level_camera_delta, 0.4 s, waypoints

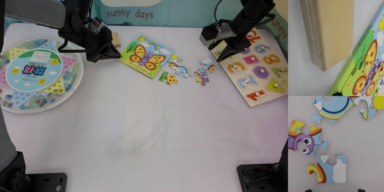R 246 484 448, -35 93 -8, -35 -5 94, 50. L -74 516 461, 66 73 17, 71 -68 17, 0. Camera 533, 3 86 51, 100 -3 0

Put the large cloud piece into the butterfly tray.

R502520498495499500501 L496504498498498502500
